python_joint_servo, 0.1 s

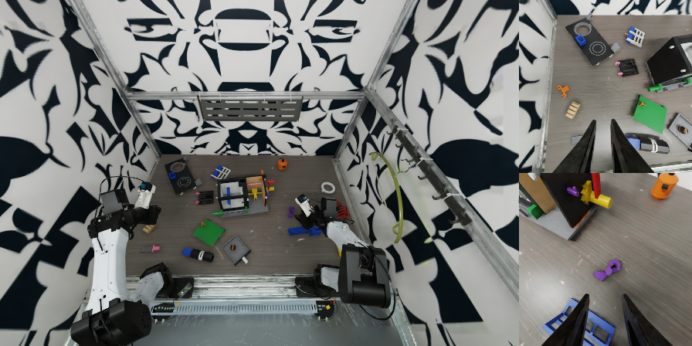R joints -7 72 27 -9 -30 -35, 292 -252 71, 56 43 -71, 62 -79 1, 43. L joints 24 53 53 -56 18 24, 239 352 208, 62 -7 -78, -11 -99 0, 23. Camera -129 -46 891, 63 -2 -77, -1 -100 1
right.servo_j([-0.117, 1.258, 0.478, -0.166, -0.523, -0.611])
right.gripper.move(0.043)
left.servo_j([0.422, 0.928, 0.932, -0.974, 0.314, 0.426])
left.gripper.move(0.023)

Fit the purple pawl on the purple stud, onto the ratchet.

right.servo_j([-0.100, 1.297, 0.476, -0.101, -0.504, -0.580])
right.gripper.move(0.034)
